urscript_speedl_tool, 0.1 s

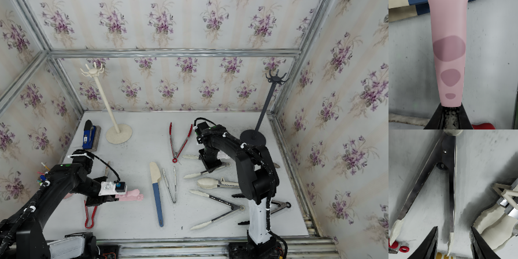R 80 831 478, -1 100 1, 40 1 -92, 39. L -314 804 320, 36 93 7, 7 5 -100, 15. Camera 891, 1 76 65, 100 -2 0

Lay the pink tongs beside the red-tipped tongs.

speedl(in_tool([0.070, 0.072, -0.006, 0.22, 0.01, -0.63]), a=5) # right
rq_move(146) # right
speedl(in_tool([0.076, -0.107, -0.024, 0.16, -0.14, -0.50]), a=5) # left
rq_move(255) # left
